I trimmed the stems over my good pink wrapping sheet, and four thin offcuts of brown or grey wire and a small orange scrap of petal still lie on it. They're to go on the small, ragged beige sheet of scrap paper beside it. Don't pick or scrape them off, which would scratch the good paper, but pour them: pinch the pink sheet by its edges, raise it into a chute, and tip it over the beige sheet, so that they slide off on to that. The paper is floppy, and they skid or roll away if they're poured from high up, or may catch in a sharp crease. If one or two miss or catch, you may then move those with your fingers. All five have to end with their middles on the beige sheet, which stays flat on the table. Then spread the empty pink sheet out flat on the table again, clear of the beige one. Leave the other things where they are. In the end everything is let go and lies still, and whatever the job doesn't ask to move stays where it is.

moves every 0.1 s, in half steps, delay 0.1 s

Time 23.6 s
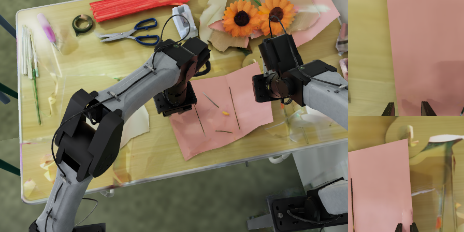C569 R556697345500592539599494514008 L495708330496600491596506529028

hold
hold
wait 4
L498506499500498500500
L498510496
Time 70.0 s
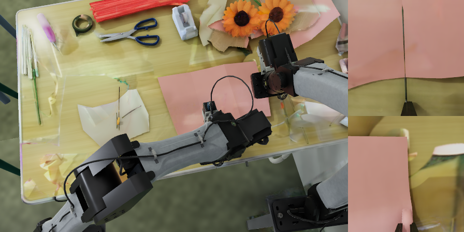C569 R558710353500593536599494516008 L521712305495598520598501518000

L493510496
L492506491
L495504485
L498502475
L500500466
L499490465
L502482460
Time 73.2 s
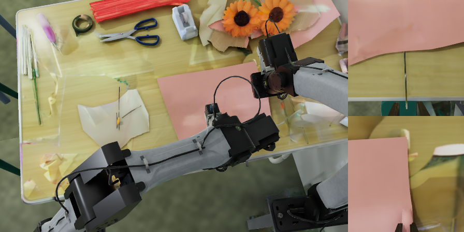C569 R558710353499593536599494516008 L523704301497598520598500518019

L482550527498500506500
L482548521498500506500
L478544513496502507500
L476546506495502509500
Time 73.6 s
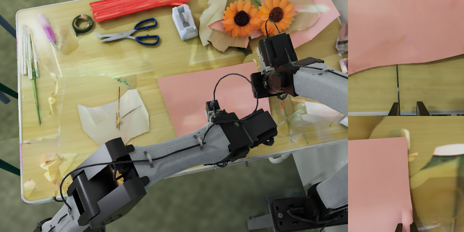C569 R558710353499593536599494516008 L524706304498598520598498519019

L476548506495502509500
L475550505495500509500
L476548503495500509500
L475546502495500509500
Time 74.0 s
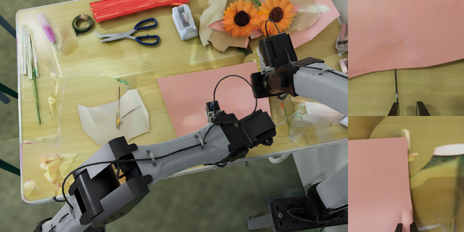C569 R558710353499593536599494516008 L524709304498598520598499518019

L476540503496500507500
L476536503496500507500
L476532503496500507500
L476530503496500507500
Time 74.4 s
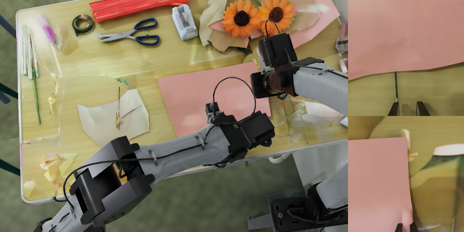C569 R558710353499593536599494516008 L523711304498598520598499518019

L476530503495500509500
L480524504496500507500
L487518502
L487518502
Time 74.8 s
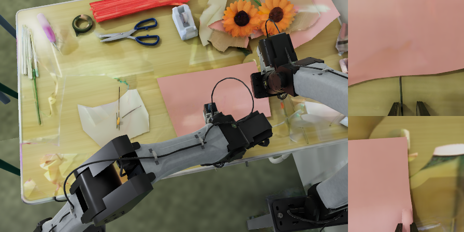C569 R558710353499593536599494516008 L522712304496598520598500518019

L487518502
L487518502
L487518502
L487518502
L487518502
L487518502
L487518502
L487518502
L487508502
L487498502
L489502504499500504495
L489504504499500504495
L493504505499500502495
L493504502499500502495
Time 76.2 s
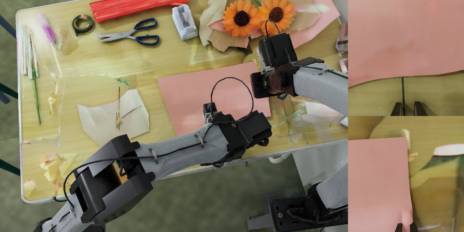C569 R558710353499593536599494516008 L522712305496598519598501518014

L493504502499500502495
L494504500499500504495
L492504501499500504495
L496504502499500502495
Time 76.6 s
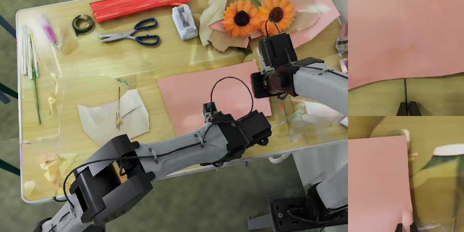C569 R558710353500593536599494516008 L521712305495598519598501518002

L496504502
L497504503
L496504502
L497504503
L497504503
L497504503
L497504503
L497504503
L497504503
L497504503
L497504503
L497504503
L497504503
L497504503
L497504503
L497504503
L497504503
L500504494
L502504488
L501504480
L504502474
L499504476
L502502470
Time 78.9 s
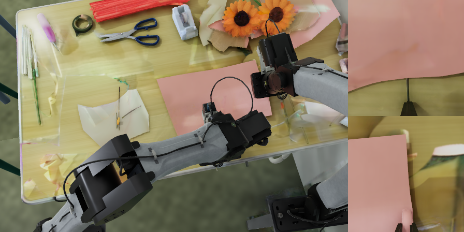C569 R558710353500593536599494516008 L521712305495598519598501518000

L504502464
L504502461
L505494460
L505488460
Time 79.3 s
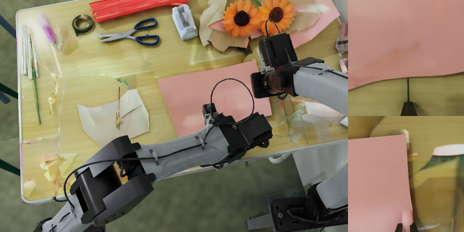C569 R558710353500593536599494516008 L521712304494598521598502519000

L504488461
L506488465
L506488468
L507488470
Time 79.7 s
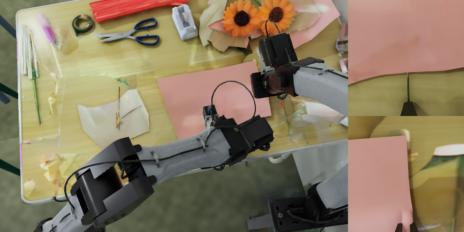C569 R558710353499593536599495516008 L521712303493597521598503519000

L506488468
L507488470
L506488474
L507488482
L507488495
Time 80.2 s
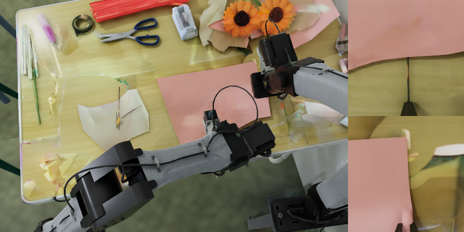C569 R558710353499593536599495516008 L521712298493598518598504518000

L503490505
L501490508
L501492508
L501492511
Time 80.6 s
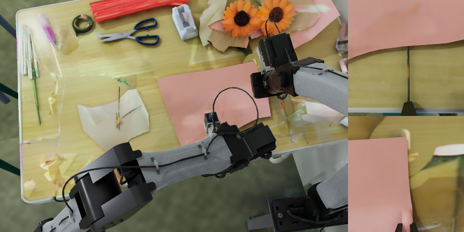C569 R558710353499593536599495516008 L522712297494598517598503518000

L501494511
L501494511
L499494510
L501494508
L499496507
L500498506
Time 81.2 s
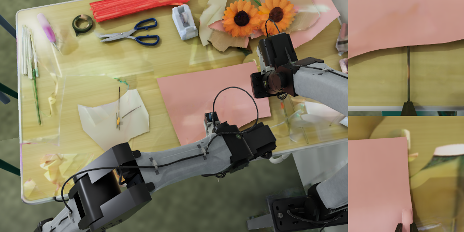C569 R558710353499593536599495516008 L522711298494598517598502518000

L500498506
hold
hold
hold
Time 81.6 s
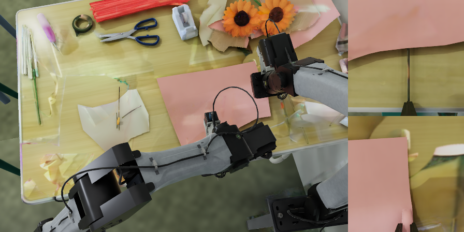C569 R558710353499593536599495516008 L522711298494598518598503518000

hold
L497502495500508500500
L492504488500516500500
L477506481500532500500
L464508475500544503500
L457508474498552506500
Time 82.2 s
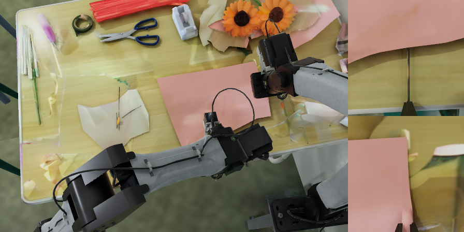C569 R558710353499593536599495516008 L520711297498598520599500511000

L457508474498556506500
L458510478498560506500
L458512478495562506500
L459512481495562506500
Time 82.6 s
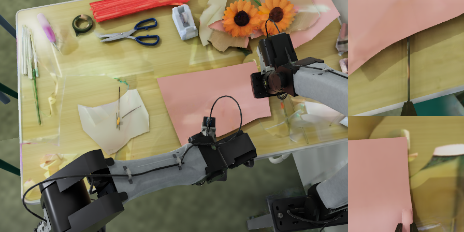C569 R558710353499593536599494516008 L513710294503598522598501482000

L459512484493560505500
L462512483493562505500
L465512486493562505500
L468512486493564505500
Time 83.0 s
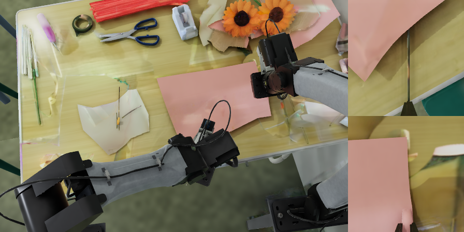C569 R558710353499593536599494516008 L508710294507598520592501460000

L469512484493564505500
L475506484493558502500
L479498485493552502500
L489484491494536500500
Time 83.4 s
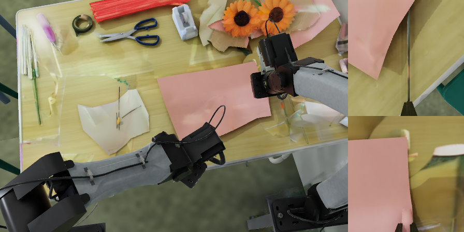C569 R558710353499593536599494516008 L503709294511598517578502437000

L492474494494524500500
L495484493493516502500
L507490498494510498500
L514494499495508496500
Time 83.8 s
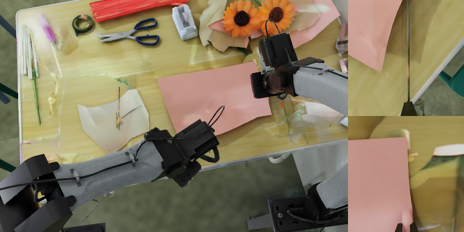C569 R558710353499593536599494516008 L500706294510598516571504430000

L512496495495506496500
L512498495495504496500
L512498495495504496500
L511498496495504496500
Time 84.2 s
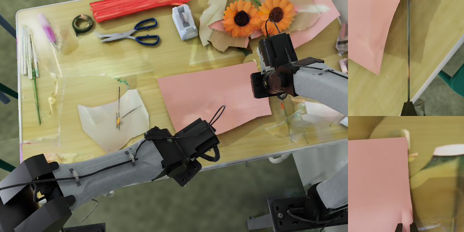C569 R558710353499593536599494516008 L500705294511598515570503429000

L505502497
L503504497
L498504499
L497504500
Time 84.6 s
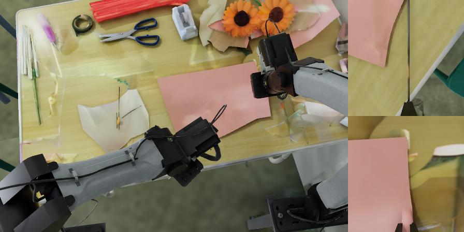C569 R558710353499593536599494516008 L502705294513598513569501427000

L499504502
L497504500
L498504499
L497504500
L499504502
L500504500
L498504499
R500500500500500500520 L487500512499494502500
R500500500500500500520 L474496525499490502500
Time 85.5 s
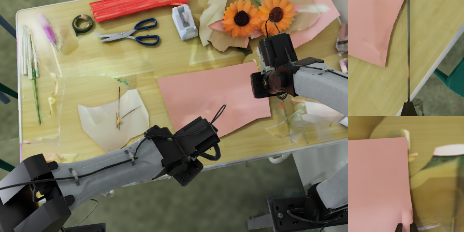C569 R558710353499593536599494516012 L501705294513598513569500428000

R500490500500500500514 L454490542500484500500
R500482500 L443484549501484498500
R500476500 L448482540501486498500
R499458504504500501505 L443482536501488498500
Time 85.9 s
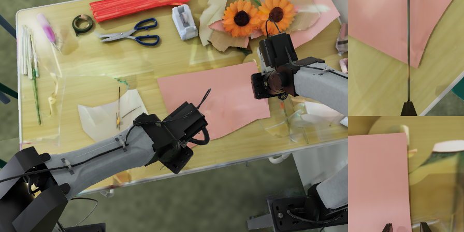C569 R559710352500594535599494516029 L494704302511598514576501435000

R500446503503500500505 L437484534501488498500
R500448503 L441488529500490500500
R503436503504500501506 L435494527500490500500
R508428494504500501506 L431498526500490500500
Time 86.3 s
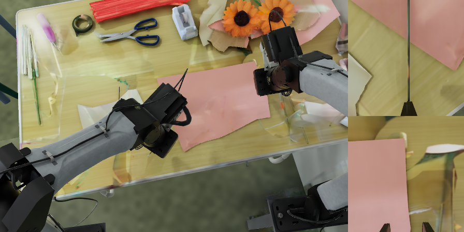C569 R559702351500594535599494516034 L485702310510598516582501442000

R507430495 L437498522500490500500
R510424495506500502505 L437502522500488500500
R516426487503500500505 L434508525500486497500
R515436489 L439510519500488497500
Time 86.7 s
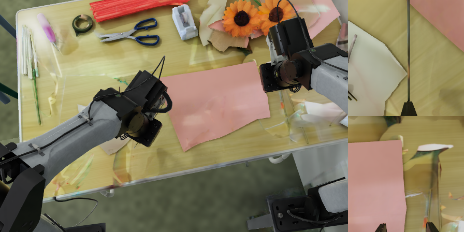C569 R561691348500594535599494515041 L475703316508598516586501450000

R512438492504498501506 L454514514501492498500
R512446489503498500506 L469516505
R512452486 L476518501498500499500
R511458491 L477518499
